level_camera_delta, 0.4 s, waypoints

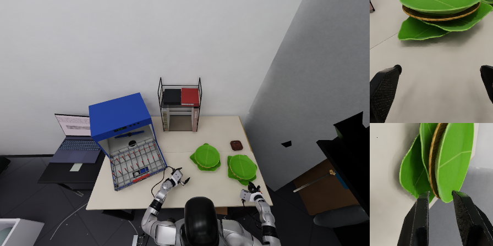R 420 945 302, -1 53 84, 5 -84 53, 24. L 10 985 389, 70 31 65, 66 7 -75, 82. Camera 1051, 1 76 65, 100 -1 0

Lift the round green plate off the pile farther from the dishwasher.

R501522549501498496499 L500500500
